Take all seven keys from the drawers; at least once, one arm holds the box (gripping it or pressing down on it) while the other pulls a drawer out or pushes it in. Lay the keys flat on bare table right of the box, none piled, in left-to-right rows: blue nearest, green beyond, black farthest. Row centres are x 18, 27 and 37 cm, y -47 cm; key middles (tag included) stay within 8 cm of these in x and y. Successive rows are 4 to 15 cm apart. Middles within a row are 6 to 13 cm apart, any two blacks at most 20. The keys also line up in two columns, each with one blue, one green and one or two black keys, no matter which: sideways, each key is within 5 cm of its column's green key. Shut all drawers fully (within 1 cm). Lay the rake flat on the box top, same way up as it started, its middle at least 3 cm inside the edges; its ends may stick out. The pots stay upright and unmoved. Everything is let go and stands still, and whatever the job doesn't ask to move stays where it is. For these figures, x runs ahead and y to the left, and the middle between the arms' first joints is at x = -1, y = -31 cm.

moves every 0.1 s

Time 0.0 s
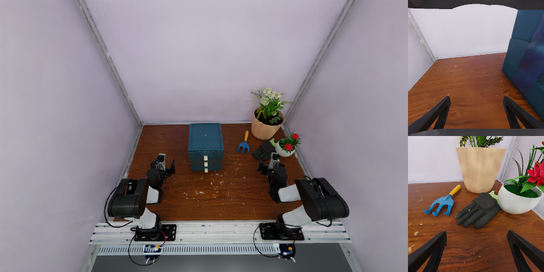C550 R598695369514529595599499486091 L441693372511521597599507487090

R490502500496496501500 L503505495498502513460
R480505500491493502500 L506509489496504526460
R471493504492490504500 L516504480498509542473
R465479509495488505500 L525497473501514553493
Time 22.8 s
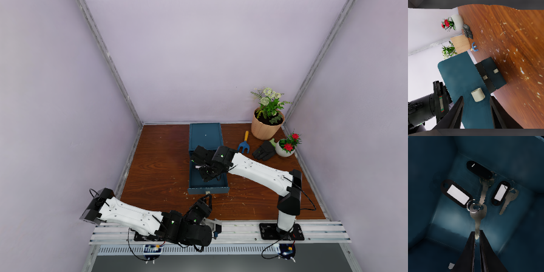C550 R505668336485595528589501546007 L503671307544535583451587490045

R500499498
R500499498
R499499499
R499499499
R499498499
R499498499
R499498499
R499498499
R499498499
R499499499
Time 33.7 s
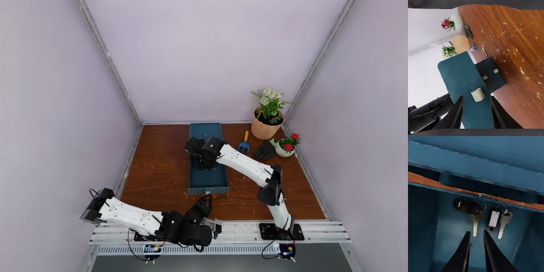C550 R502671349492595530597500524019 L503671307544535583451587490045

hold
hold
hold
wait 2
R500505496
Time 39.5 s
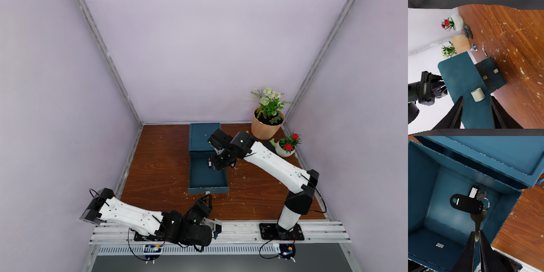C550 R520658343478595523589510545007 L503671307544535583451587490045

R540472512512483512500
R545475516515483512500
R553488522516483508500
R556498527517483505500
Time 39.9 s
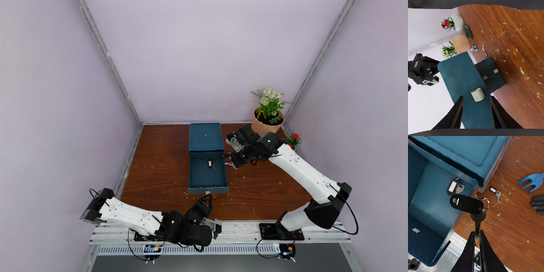C550 R539657348470591528584511554007 L503671307544535583451587490045

R553515531515482500500
R548528533514481496500
R542537535512480494500
R538540537511480494500
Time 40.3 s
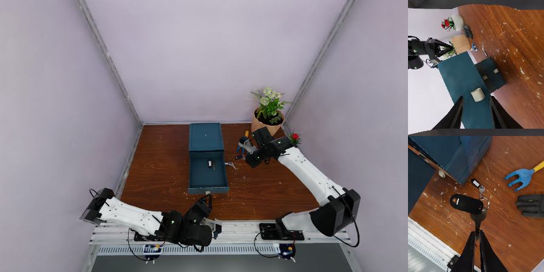C550 R558672355474593527578504562007 L503671307544535583451587490045

R536542540510480495500
R535547542509481496500
R535552540506483497500
R535553538505485499500
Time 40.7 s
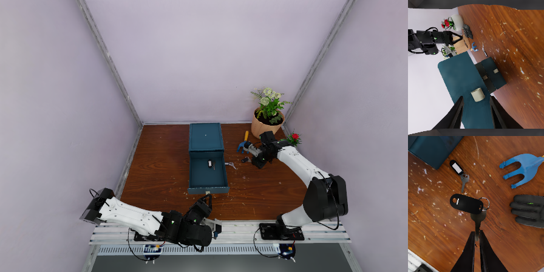C550 R571692364476595522570501571007 L503671307544535583451587490045

R531548534505488500500
R529545529504491501500
R519535519503493502500
R513528511501496503500
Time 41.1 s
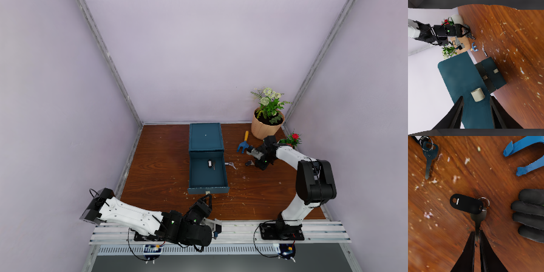C550 R581709369477596517567503574007 L503671307544535583451587490045

R505516507502496503500
R501509507503497503500
R500504507504498503500
R500504507504498503500
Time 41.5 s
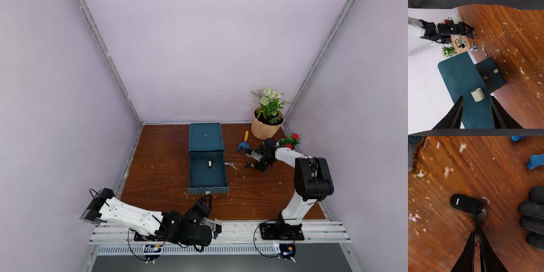C550 R581714369476596516566503575007 L503671307544535583451587490045

R500502506503498503500
R500501505502499503500
R501500503
R501500502
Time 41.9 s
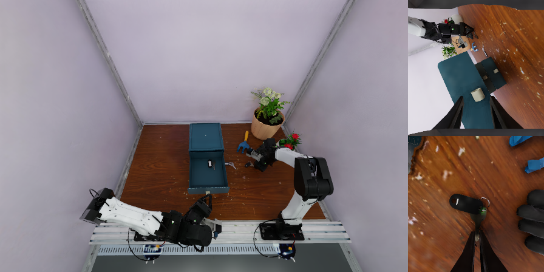C550 R581714370476595518565502576007 L503671307544535583451587490045

hold
hold
hold
hold
hold
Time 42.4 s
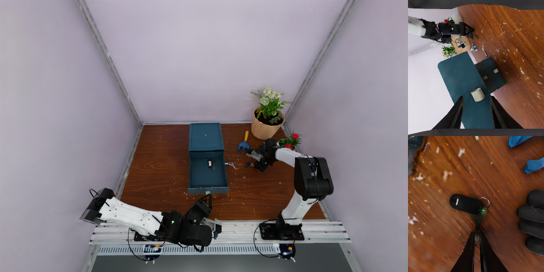C550 R581714370474595518565504576007 L503671307544535583451587490045

hold
hold
hold
hold
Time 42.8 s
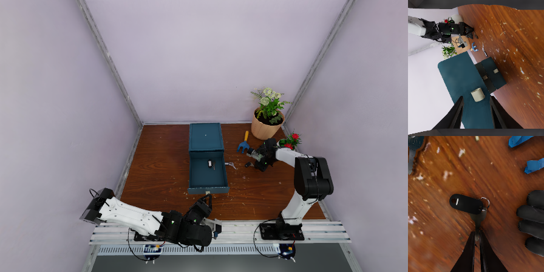C550 R581714370473595518565504576007 L503671307544535583451587490045

R501500501500500499514
R501500500500500499513
R501499501501500499508
hold
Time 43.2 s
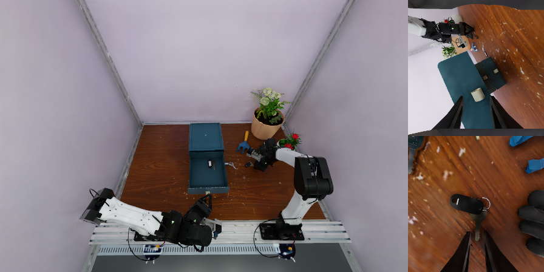C550 R581715370473595518565504576019 L503671307544535583451587490045

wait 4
R501492500
R500486500
R500480500
R500473501
R497464495497507499500
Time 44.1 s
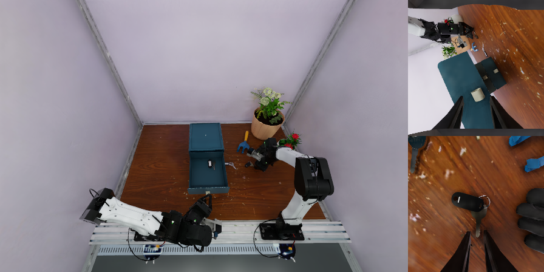C550 R582712370474595517565504576019 L503671307544535583451587490045

R494458487492513498500
R480446483492518497500
R466437481494520497500
R456429481497522498500
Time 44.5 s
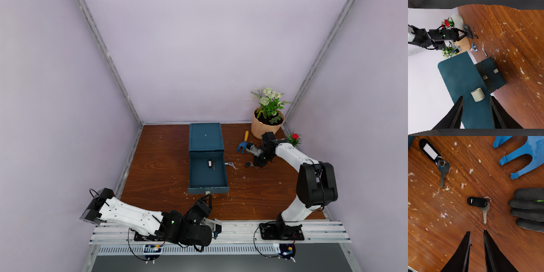C550 R575698367479596516574505567019 L503671307544535583451587490045

R455426482500524499500
R457428483501528500534
R458430482502530502534
R456432481504531504518
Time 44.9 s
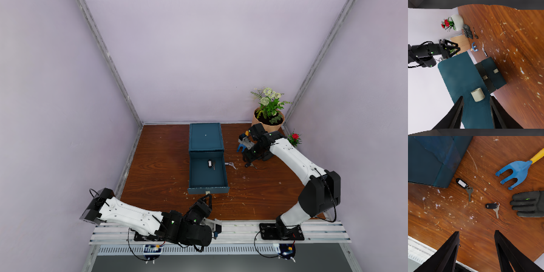C550 R558676364482596523585503552052 L503671307544535583451587490045

R455433481505531506500
R453438481506530507500
R453444483506529508500
R448460484505529508500
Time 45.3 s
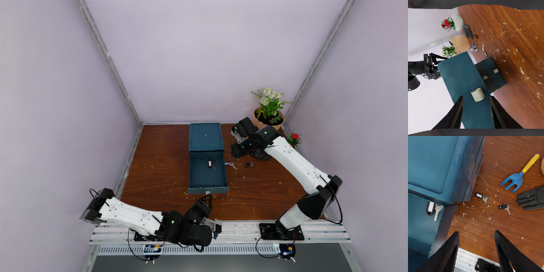C550 R540656359480592535594507534052 L503671307544535583451587490045

R443474486503529507500
R441488487502530507500
R442494489503531508500
R450510489503528504500
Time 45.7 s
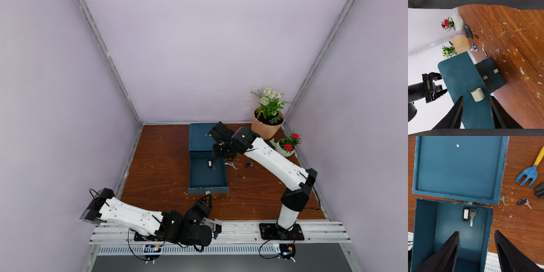C550 R520653354482590540598512516052 L503671307544535583451587490045

R455521489503524500500
R476533494501518494500
R493539499500513490500
R509533500499510490500
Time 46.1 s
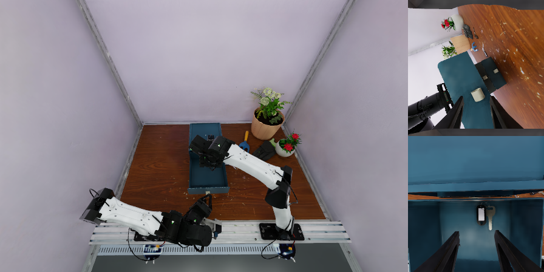C550 R508666349494592539600506500052 L503671307544535583451587490045

R514528500500507491500
R509516501501505494500
R504505503503503498500
R501496504504503500500
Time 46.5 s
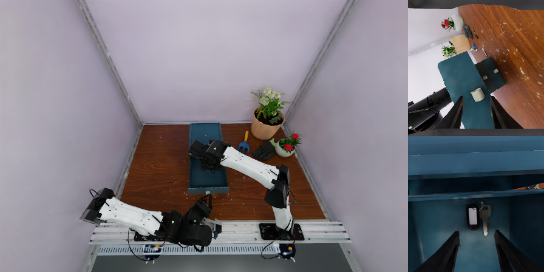C550 R511672348501593537600499498052 L503671307544535583451587490045

R501496504504503500500
R501495503504503500500
R502495503504502500500
R501496503503502500500
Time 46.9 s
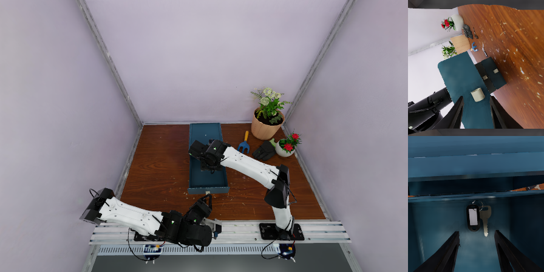C550 R511672349501593537600500497052 L503671307544535583451587490045

R501496503503502500500
R501495503503502500500
R501495503503502500500
R501495503503502500500
R501495503503502500500
R501495503503502500500
R501495503503502500500
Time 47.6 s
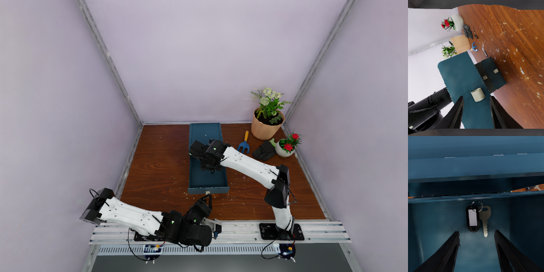C550 R511672349502593538600499496052 L503671307544535583451587490045

R501495502503501500500
R500496501
R500496500
R499496500
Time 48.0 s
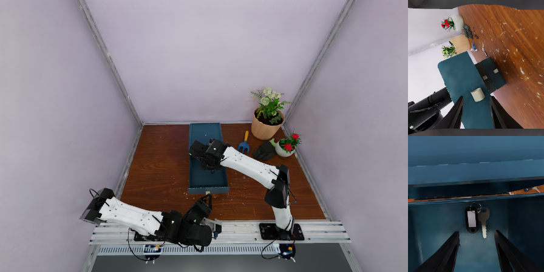C550 R511672349503592539600499496052 L503671307544535583451587490045

R499497500
R499497500
R499502500
R499508500
R499511500
R499510499
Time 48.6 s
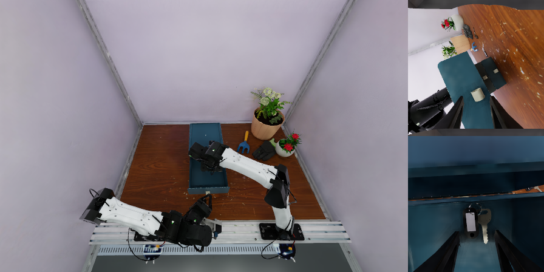C550 R511675350504592539600498496052 L503671307544535583451587490045

R498505499502501503500
R499508497
R499508497
R500507497
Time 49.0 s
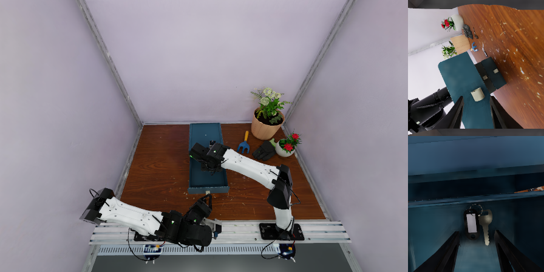C550 R511675350502591541600501494052 L503671307544535583451587490045

R500507497
R501507496
R501505495
R501504494498499498500
R501504494498499498495
